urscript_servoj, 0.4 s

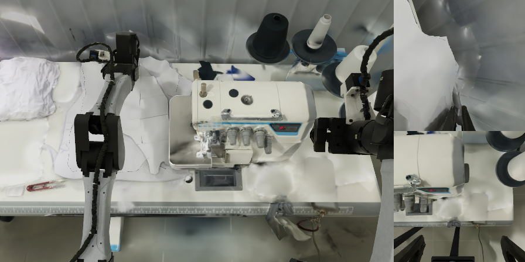R joints -14 78 99 -85 -6 -11, 275 -278 309, 46 0 -89, -2 -100 -1, 93. L joints -3 156 134 -18 -12 -79, 695 237 44, 76 18 -62, 65 -21 73, 9. Camera -7 22 879, 45 -2 -89, 0 -100 2
servoj([-0.2417, 1.3575, 1.7285, -1.4785, -0.1093, -0.1925]) # right
rq_move(0) # right
servoj([-0.0439, 2.7160, 2.3367, -0.3100, -0.2155, -1.3797]) # left
rq_move(231) # left

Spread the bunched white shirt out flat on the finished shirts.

servoj([-0.0457, 2.7089, 2.3250, -0.3069, -0.2165, -1.3864]) # left
rq_move(255) # left
